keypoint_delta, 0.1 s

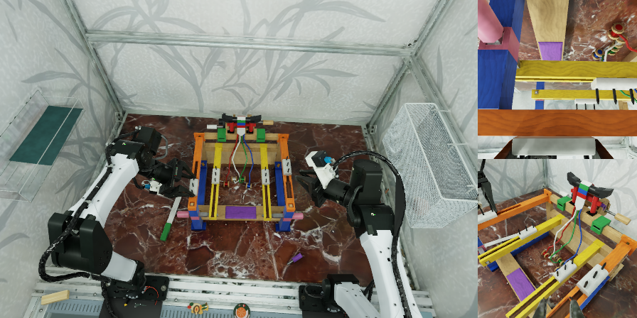R 177 672 409, -68 37 63, 68 0 74, 17. L -143 762 428, 72 70 -1, 0 1 100, 57. Camera 967, 0 82 57, 100 0 0

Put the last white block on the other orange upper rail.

R500500500503500503497500497 L500500509499502497499502506
